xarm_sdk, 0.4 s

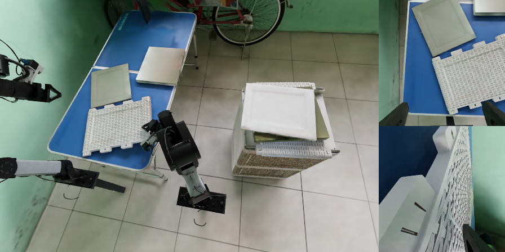R 278 11 38, 13 88 -45, 25 41 88, 54. L 274 348 306, 48 -2 -88, 0 -100 2, 92. Camera -53 -341 864, 42 15 -90, 17 -98 -9
right.set_servo_cartesian([277.6, 10.5, 37.9, 117.3, -9.7, 166.8])
right.set_gripper_position(495)
left.set_servo_cartesian([273.9, 348.1, 306.2, 178.5, -28.8, 0.5])
left.set_gripper_position(850)

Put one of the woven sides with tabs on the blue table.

right.set_servo_cartesian([282.5, 14.7, 42.0, 126.8, -10.1, 163.5])
right.set_gripper_position(640)
left.set_servo_cartesian([274.1, 348.0, 306.4, 178.5, -28.8, 0.5])
